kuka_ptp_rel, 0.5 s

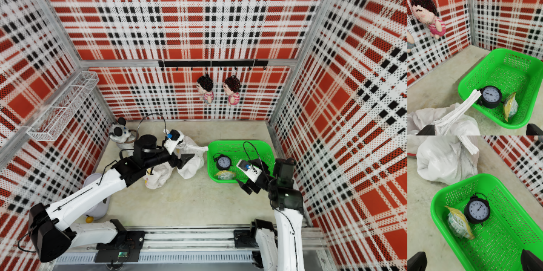R joints -12 40 49 -54 -38 -57, 214 -244 240, 67 49 -56, 72 -59 36, 91. L joints -41 72 61 -8 13 7, 293 8 304, 55 -77 -32, -82 -57 -2, 91. Camera -125 -64 887, 64 -1 -77, -1 -100 0

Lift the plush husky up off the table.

R: PTP_REL {A1 2.06, A2 -0.58, A3 0.30, A4 4.68, A5 -6.24, A6 9.35}
R: GRIP(91.9)
L: PTP_REL {A1 6.49, A2 -7.01, A3 -7.70, A4 2.94, A5 -1.93, A6 -0.50}
L: GRIP(91.7)
